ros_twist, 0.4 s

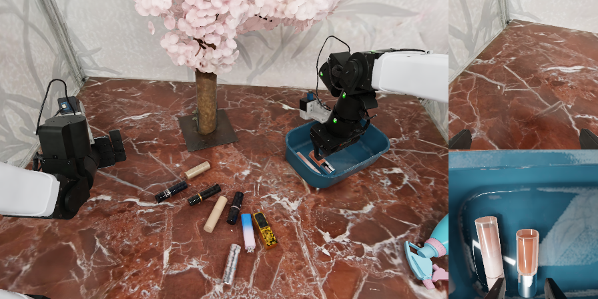R 421 -175 54, 9 3 -100, 53 -85 3, 33. L 378 365 91, 85 33 -41, 36 -93 -1, 96. Camera -29 45 541, 67 3 -74, 7 -100 2

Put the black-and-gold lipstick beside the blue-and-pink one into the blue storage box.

right_twist: {linear: {x: -0.194, y: 0.132, z: 0.082}, angular: {x: -0.01, y: 0.03, z: -0.16}}
right_gripper: {position: 0.035}
left_twist: {linear: {x: 0.000, y: 0.000, z: 0.000}, angular: {x: 0.00, y: 0.00, z: 0.00}}
left_gripper: {position: 0.096}
